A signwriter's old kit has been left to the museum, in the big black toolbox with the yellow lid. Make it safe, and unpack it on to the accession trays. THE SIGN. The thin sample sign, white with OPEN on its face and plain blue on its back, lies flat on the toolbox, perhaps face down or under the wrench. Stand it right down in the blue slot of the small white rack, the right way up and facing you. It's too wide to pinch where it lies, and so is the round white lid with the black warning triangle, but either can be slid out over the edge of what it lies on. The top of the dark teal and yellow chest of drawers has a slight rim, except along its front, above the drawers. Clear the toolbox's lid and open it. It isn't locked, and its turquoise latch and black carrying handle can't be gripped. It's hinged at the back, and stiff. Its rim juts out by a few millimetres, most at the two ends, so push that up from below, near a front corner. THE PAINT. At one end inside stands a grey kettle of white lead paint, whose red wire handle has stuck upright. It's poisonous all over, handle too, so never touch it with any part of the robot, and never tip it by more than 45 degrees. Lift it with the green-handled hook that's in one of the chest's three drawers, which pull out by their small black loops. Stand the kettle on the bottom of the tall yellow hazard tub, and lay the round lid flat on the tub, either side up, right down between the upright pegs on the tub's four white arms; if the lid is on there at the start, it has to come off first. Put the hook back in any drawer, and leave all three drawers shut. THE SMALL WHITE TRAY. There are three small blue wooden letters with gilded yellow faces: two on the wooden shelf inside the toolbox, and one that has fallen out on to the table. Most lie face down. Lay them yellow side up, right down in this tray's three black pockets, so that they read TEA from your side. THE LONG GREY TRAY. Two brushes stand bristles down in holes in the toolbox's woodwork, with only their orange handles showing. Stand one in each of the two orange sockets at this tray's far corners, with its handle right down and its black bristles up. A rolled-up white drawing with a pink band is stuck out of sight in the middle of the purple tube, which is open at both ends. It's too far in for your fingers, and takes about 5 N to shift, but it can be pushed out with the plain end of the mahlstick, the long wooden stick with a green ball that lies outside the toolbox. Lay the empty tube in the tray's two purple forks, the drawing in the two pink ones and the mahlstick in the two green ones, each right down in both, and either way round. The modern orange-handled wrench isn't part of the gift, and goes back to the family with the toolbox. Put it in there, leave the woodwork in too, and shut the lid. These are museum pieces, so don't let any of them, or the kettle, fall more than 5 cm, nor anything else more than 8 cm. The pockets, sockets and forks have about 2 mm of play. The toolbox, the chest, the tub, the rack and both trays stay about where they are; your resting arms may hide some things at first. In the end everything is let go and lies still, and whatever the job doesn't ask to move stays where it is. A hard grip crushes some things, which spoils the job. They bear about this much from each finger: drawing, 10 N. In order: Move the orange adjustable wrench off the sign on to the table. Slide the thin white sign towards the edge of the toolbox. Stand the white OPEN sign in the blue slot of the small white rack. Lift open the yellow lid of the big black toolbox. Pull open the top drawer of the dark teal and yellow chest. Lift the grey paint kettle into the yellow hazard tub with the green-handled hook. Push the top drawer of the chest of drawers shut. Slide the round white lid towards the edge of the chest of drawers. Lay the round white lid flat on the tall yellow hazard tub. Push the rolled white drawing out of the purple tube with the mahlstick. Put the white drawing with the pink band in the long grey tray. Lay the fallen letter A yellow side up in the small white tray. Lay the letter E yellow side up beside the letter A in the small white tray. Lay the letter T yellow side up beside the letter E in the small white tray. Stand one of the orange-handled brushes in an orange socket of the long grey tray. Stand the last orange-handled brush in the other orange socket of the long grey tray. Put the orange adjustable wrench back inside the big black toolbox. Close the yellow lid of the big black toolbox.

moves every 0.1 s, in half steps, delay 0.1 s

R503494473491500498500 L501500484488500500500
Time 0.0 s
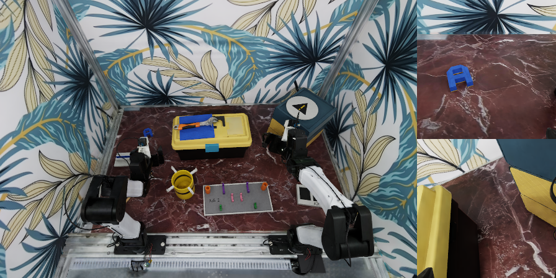C556 R564700385480554582591542494094 L426719387496531595600501504094

R504490446481500498500 L499500465474500501500
R504454409478498492500 L499450453476500501500
R506414387479494486500 L499406451482500500500
R511384371482490479500 L503382444481502498500
R513384359478486472500 L506388436477504496500
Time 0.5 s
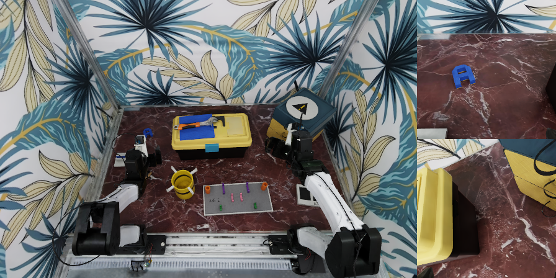C556 R564688371481561577592538493094 L426703381496535594600501503094

R519402347471486467500 L510416415464504495500
R522418341466486464500 L513438400454506493500
R525418346468488463500 L518452384445508490500
R526414352473488465500 L519454372441510489500
R516420385482488473500 L523454359438512488500
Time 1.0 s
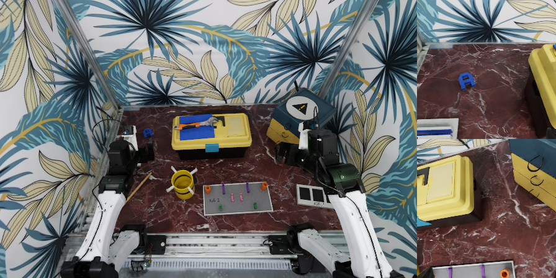C556 R565664348483568571597525499094 L427681368500546589600499501094

R510430415490488480500 L525452350436514488500
R510470449491494484500 L525444348438512488500
R511500475489500488500 L522436353443512489500
R514514487490504490500 L516438385457508490500
R513506493495504493500 L512444416468506492500
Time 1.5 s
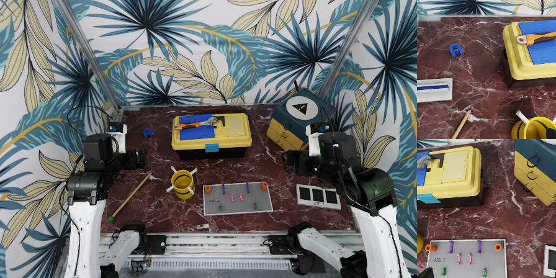C556 R565652335483571568598517506094 L431659346509564576600493494094

R509500496 L507480444476504494500
R508496498 L505500462483504497500
R506494499 L503514473487502498500
R504492499 L502508481492502500500
R502496500 L502502487
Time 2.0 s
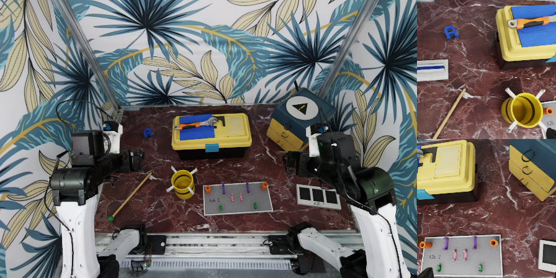C556 R566653335486573567599515504094 L432654339512573568599489494094

L502498489
L502494491
L501494496
L502496498
hold
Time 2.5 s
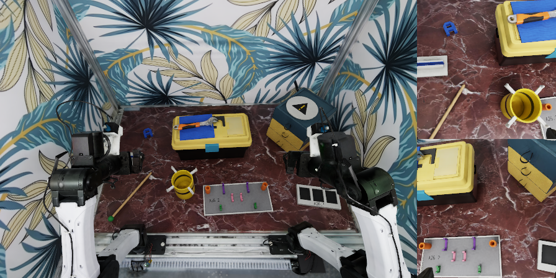C556 R566652335487573567599514504094 L432654338512573567599489494094

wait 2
L521504522499526506500
L541510543496550511500
L562518577494574511460
L578528607490588510460
L590536623495598507475
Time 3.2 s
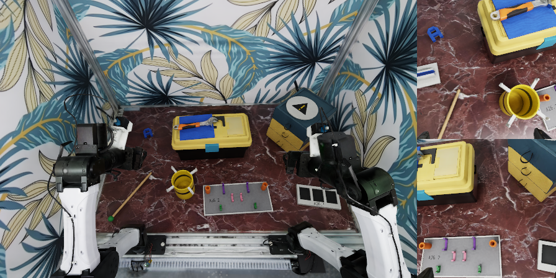C556 R566652335487573567599514504094 L438657346526578557594492468055

L596534626504602501495
L597536621513604495500
L597532617520604490500
L597546621524600487500
L597562621524598485500
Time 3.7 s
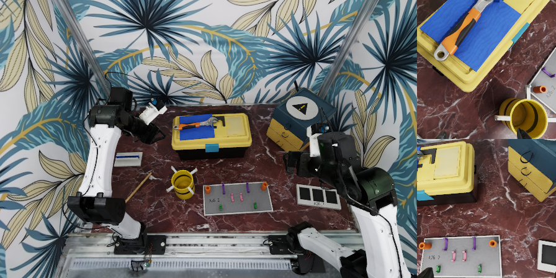C556 R566652334486573567599514504094 L454669374553579530559491420051

L592574616522584486500
L587578611519572484500
L570568586514552487500
L558556568510536488500
L536530529502522491500
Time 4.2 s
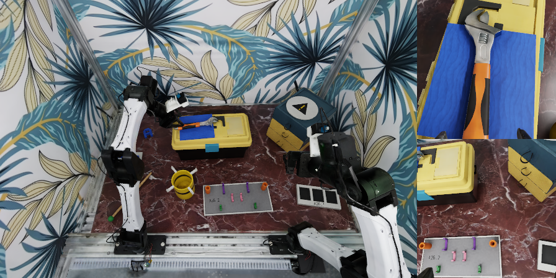C556 R566652334486573567599514504094 L468684397566574515523499403051

L523510504498512492500
L514502487495508493500
L511502484493504493500
L509504486493504495500
L509504486491502496500
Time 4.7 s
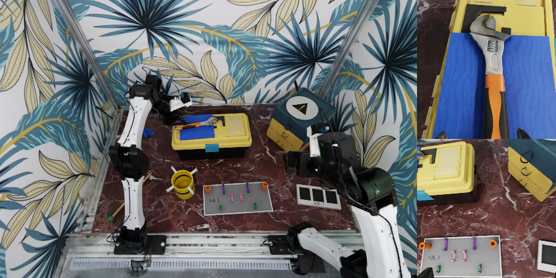C556 R566652334486573567599514504094 L470686401568572513517502401051

L508500488493502495500
L506502491495502497500
L505502495
L502504498
hold
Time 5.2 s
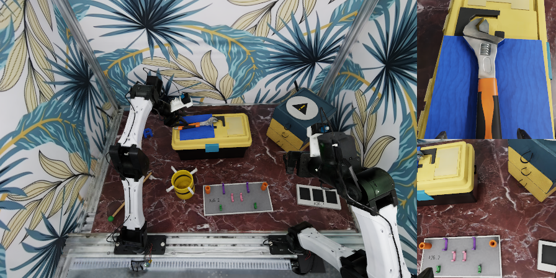C556 R566652334486573567599514504094 L471687399570571510516499401051

hold
hold
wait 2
L510508508504496499500
L521518514506494499500
L529520511506494499500
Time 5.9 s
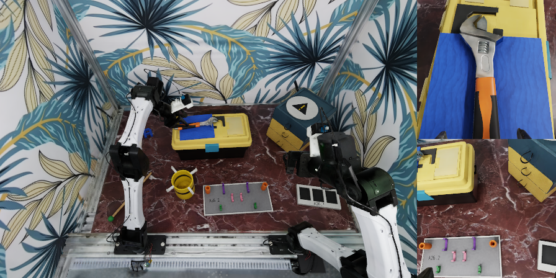C556 R566652335486573567599514504094 L472690399569571508516496401051

L529506513510494500500
L523494514512494500500
L515492515513494502500
L511494516511494502500
L511496514509494502500
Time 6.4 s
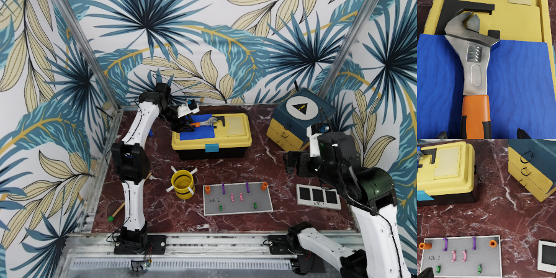C556 R566652335486573567599514504094 L478695398570571507515495401051

L511498514509494502500
L511502512507494503500
L512508510505494505500
L514514507503494505500
L507514507501494506500
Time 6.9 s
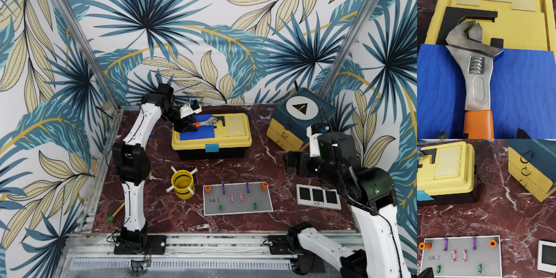C556 R566652335486573567599514504094 L481696399571570510516498401051

L503512505499494506500
L499512504497494507500
L497512505497494507500
L497512505499496506500
L497512505499496506500
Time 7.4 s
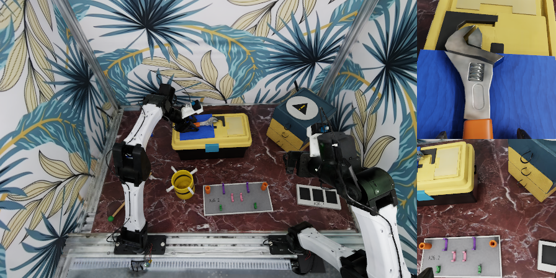C556 R566652335486573567599514504094 L482696399571569510516499401051

L497512505499496506460
L495512505499496506460
L496510499497498505468
L495510497495498503479
L495510497496498503479
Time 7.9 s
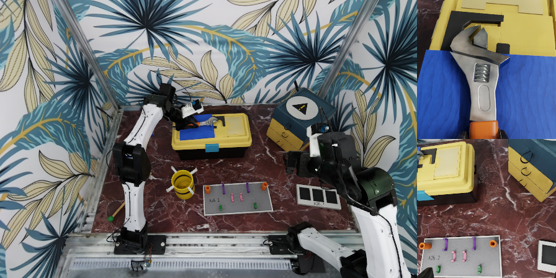C556 R566652335486573567599514504094 L482696400570570512517500401022

L497508496496498503479
L497508496
L497508496
L497508496
L497508496
L497508496
L497508496
L497508496
L497508496
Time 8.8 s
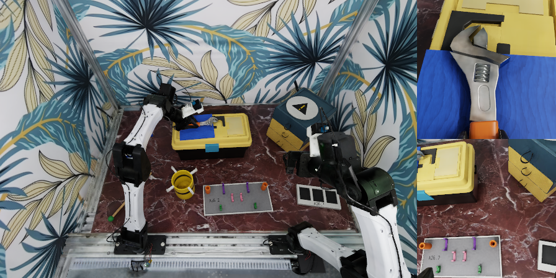C556 R566652335486573567599514504094 L482696400570570513518500402022

L497508496
L497508496
L497506496
L497508496
L497506496
L496498491493500504490
L495490483489500504490
L494466479486500503490
L496444478486502501490
L480426512499494494490
L465410542511488486490
L426412582521468473490
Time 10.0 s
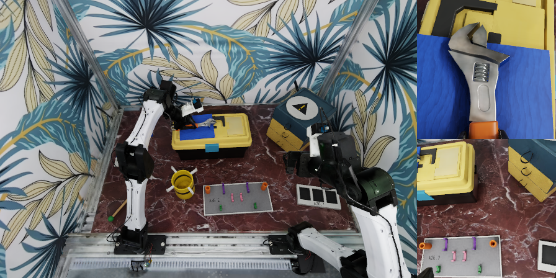C556 R566652335486573567599514504094 L479694398563577506521491403022

L391414619529450464490
L362434629532438465490
L355438631539432470490
L366450614541434482490
L377464610541436492490
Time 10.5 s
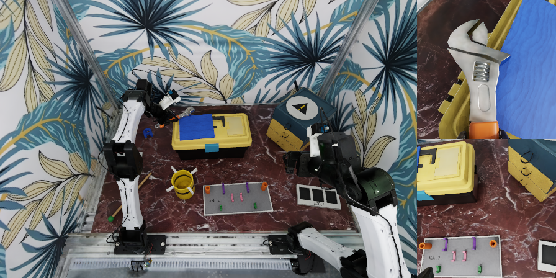C556 R566652335486573567599514504094 L452698413562573530557484420022

L398476602541440500490
L415472596543442502490
L430454598554438506490
L433434605563432510490
L449432604565428512490
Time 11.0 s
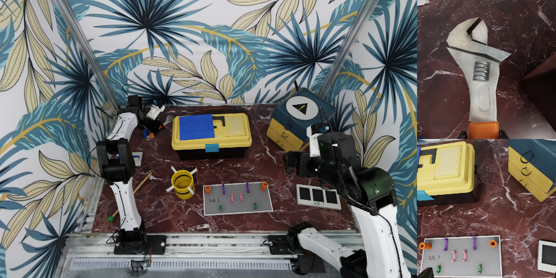C556 R566652335486573567599514504094 L433724415535584542587486453022

L461442603564424512490
L486448596562430506490
L502448593562436502490
L511438598563454498490
L515438597560470494490
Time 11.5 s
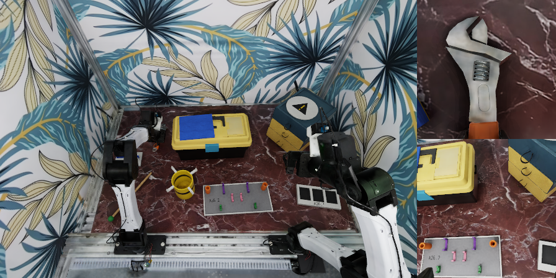C556 R566652335486573567599514504094 L431740416503585553600502491022

L508456584549484492490
L507472576541492492490
L505466568537498491490
L508462560531502492490
L507470554529504494490
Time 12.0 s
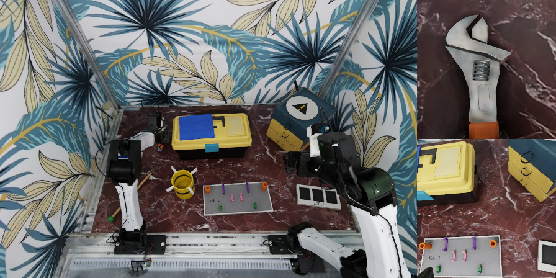C556 R566652335486573567599514504094 L432742419498579561600503500022

L507478554527504495490
L506490552526506495490
L507502546521506494490
L507500537517506495490
L508502531515506495490
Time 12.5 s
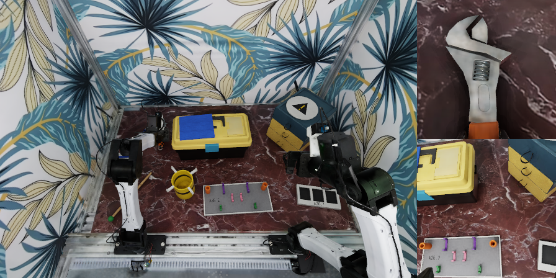C556 R566652335486573567599514504094 L432742422497576565600503501022

L508500529513506495490
L506500529513506495490
L506500529511506496490
L505500527511506496490
L505502527511506496519
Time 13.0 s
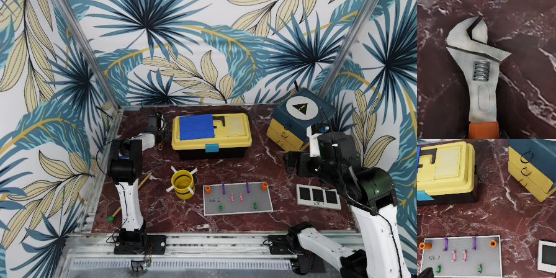C556 R566652335486573567599514504094 L432742423497575566600503501022

L507500525511506494519
L510500518507508495516
L510502510503508495500
L509502504500506498500
L506502501
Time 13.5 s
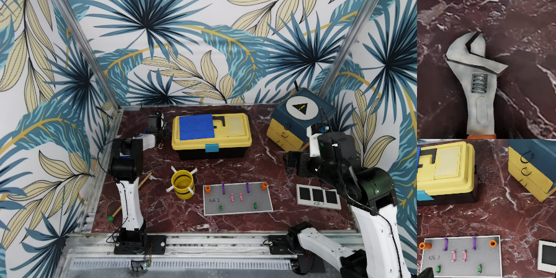C556 R566652335486573567599514504094 L432741426499571570600501501039

L504502497
L504502497
L504502497
L504502497
hold
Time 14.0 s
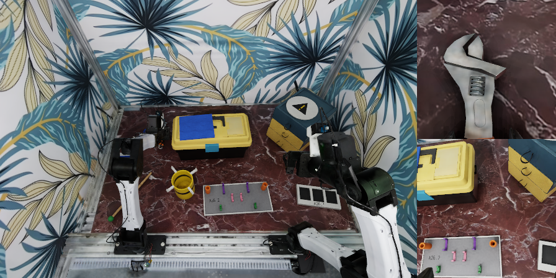C556 R566652335486573567599514504094 L432741426500571571600501500039

R478502523508490488500 L500486482
R456506545515480475500 L499472464
R414528570518458458500 L493450434492500500500
R387544590520448445500 L487430413486500501500
R369558599522438437500 L467384415490496500500
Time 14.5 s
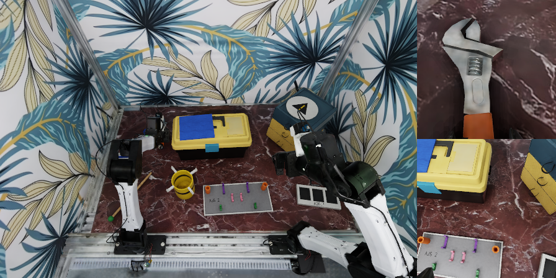C556 R556656339482572567597503523094 L432741420501575567600501498039

R361560601524434434500 L448338431500494500500
R363556601526432434500 L440294443516492501500
R364550596526430434500 L443276440525492501500
R366550596526428434500 L454286423525494501500
R364550594525426432500 L462306410522496500500
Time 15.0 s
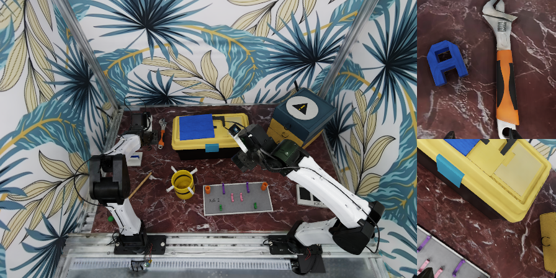C556 R524677358485578561564461566094 L423716401499580560600500501039

R362544595524424434500 L459322398518494500500
R361542593524422434500 L460330390519494502500
R365544590520424437500 L459330388521492504500
R370550587518428437500 L457324388525490503500
R390540575515444450500 L457314396531486504500
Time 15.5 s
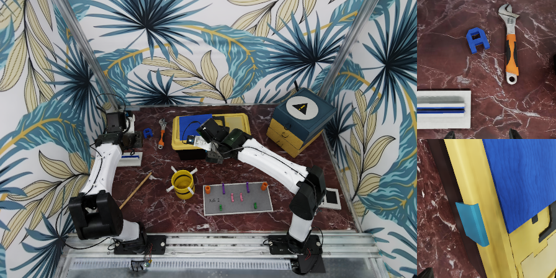C556 R495691375487579560507440580094 L415691378498580560600499505039

R410530561513458463500 L456312403536484505500
R454512536509474476500 L464330421536484507500
R487502515507486482500 L470348439536486509500
R507498503504494487500 L483388465532490508500
R509498502502498491500 L491418484528494507500
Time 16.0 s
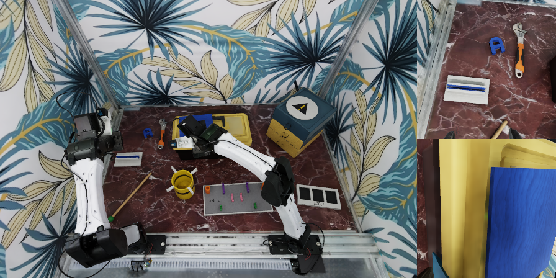C556 R483695383485577562485437576094 L408669364491574567599499515039

R506498501501500494500 L497434495526496507500
R506498501501500494500 L496432499528498509500
R506498501 L492430502529496511500
R504500501 L492428502531496510500
R502506500 L493432504529496511500
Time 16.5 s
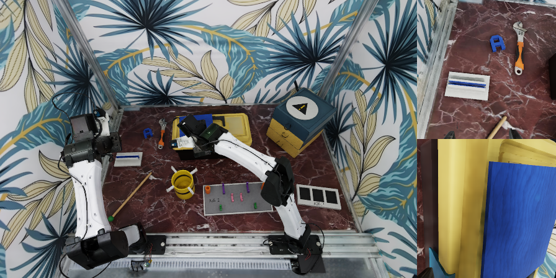C556 R484694383487577562483436575094 L408668363491573567599498515039

R500506500 L491444508524496508500
R498506500 L492464512515498505500
R498506500 L492488512507498503500
L495500507
L497506505
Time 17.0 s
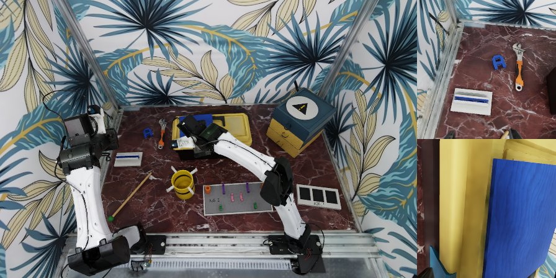C556 R484695383488578562483437576094 L408659363488565575599500515039

L498508502
L498508502
L500508500
L500506500
L502504498
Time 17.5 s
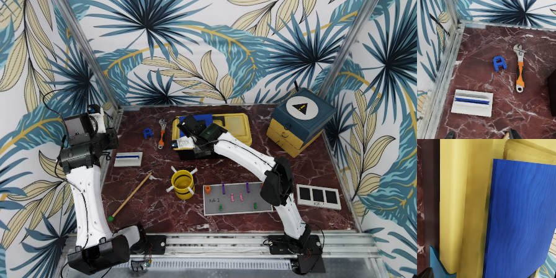C556 R484695383488578562483437576094 L407660364488565575599500515039

L502504498
L502504498
L502504498
L502504498
L502504498
L502504498
L502504498
L502504498
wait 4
R494514511500500502500
R490528520503500504500
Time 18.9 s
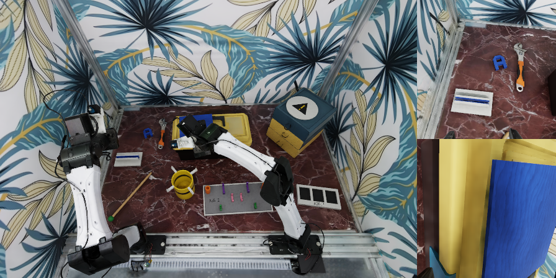C556 R484694383487577562483436575094 L407660364488565575599500516039

R492540520
R498550519500500498500
R501540514
R498528513
R504524507
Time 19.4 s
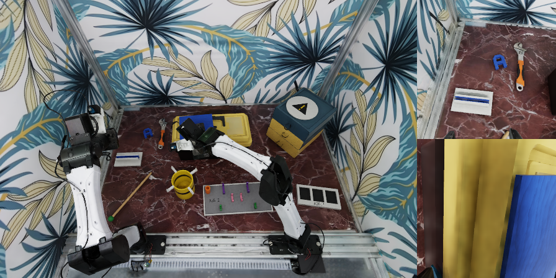C556 R482701384487577562483436575094 L407661364488566574599500516039

R505526505498500498500
R507520505
R505506507
R505504507
R505504507
R505504507
R505504505
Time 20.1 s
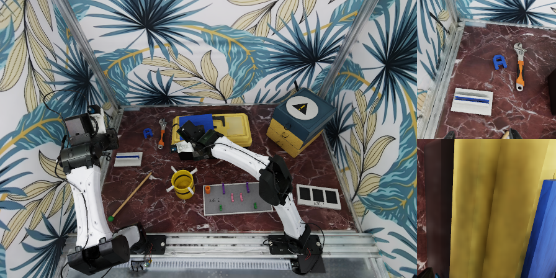C556 R482704384487577562482437575094 L407660364488566575599500516039

R505504503
hold
hold
hold
R500502488
R502502477500502502500
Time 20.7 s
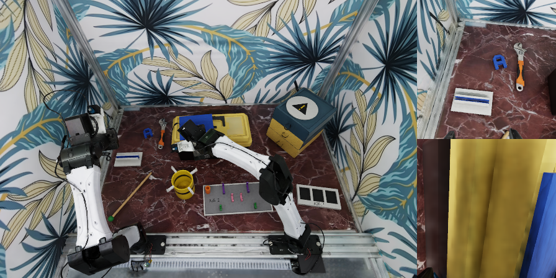C556 R483704385487578562482437576094 L407660364488566575599500516039

R503500465
R511500455
R511500441495500497500
R511500433495498495500
R511500443493498493500
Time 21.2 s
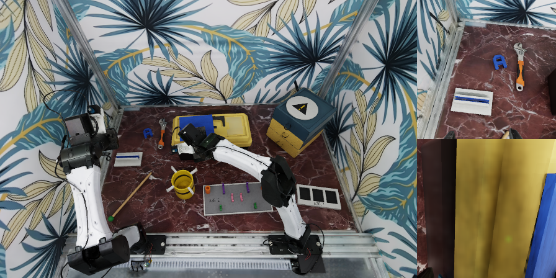C556 R483705382487575565485434573094 L407660364488566575599500516039

R510500457493498495500
R510498469493500495500
R511500471493500495500
R511498471493500495500
R511500471493498495500
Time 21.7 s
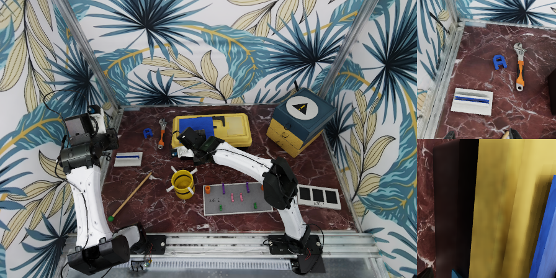C556 R483705380487575565485434573094 L407660364488566575599500516039

R515490473493498493500
R516480476493498493500
R510466488
R502454500498500502500
R495456505
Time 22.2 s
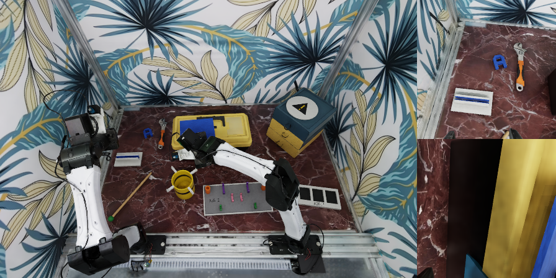C556 R485703375490579560480439577094 L407660364488566575599500516039

R490462512505502507500
R489468514508502509500
R487470517508502509500
R485470517508502511500
R485470517510502510500
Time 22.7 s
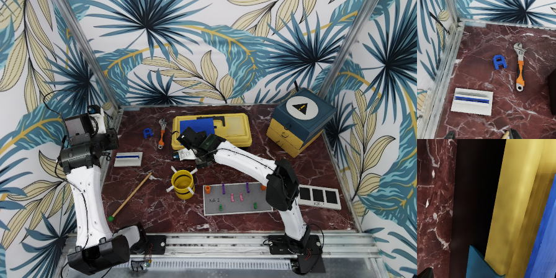C556 R486702374490580559480441578094 L407660364488566575599500516039

R487474517508502509500
R489482514507502507500
R492488512505502505500
R496496509
R501502504
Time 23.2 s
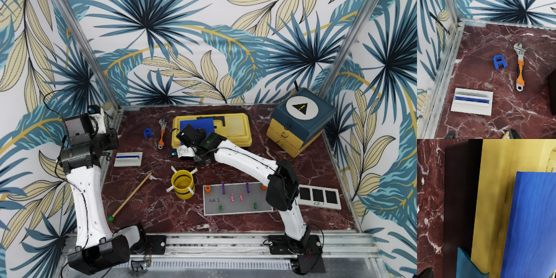C556 R484698376487578561482438576094 L407660364488566575599500516039

R501504504
R503504504
R502504502
R502506502
R502506502
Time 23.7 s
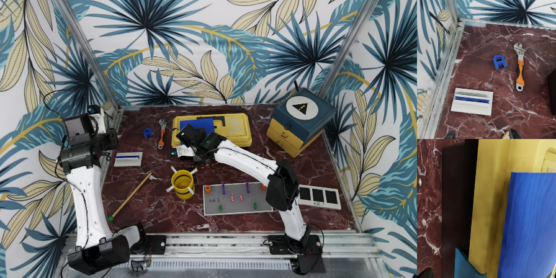C556 R484698376487577562483437576094 L407660364488566575599500516039

R502506502
R500506500
R500506500
R500504500
hold
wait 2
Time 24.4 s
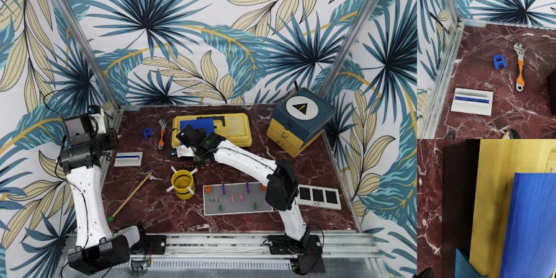C556 R484699376488578562483437576094 L407660364488566575599500516039

hold
R506494476
R510490455500504500500
R507472444509508504500
R506448438518512509500
R504426458544518514500
R501418484567522517500
R504440499576520513460
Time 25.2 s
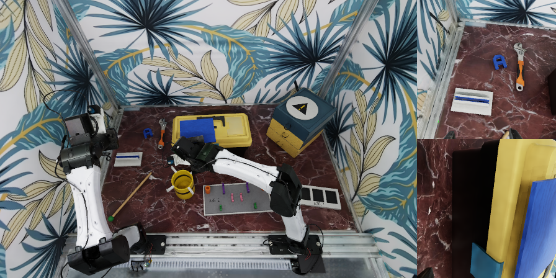C556 R482696366490568572487427567094 L407660364488566575599500516039

R500458508577516509460
R502460512571512510460
R502452512568510515478
R502438512562510522487
R502430510559510529500
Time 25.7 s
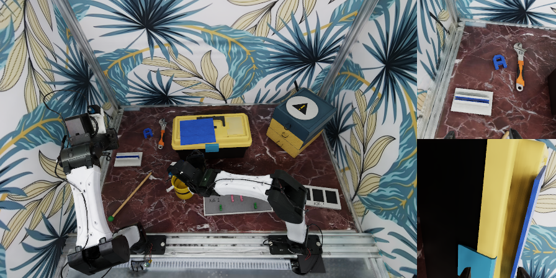C556 R482700366495540591486409539034 L407660364488566575599500516039

R502430510553508530500
R504442507546506528500
R504460507539506521500
R504478507533504514500
R505502507525504505500
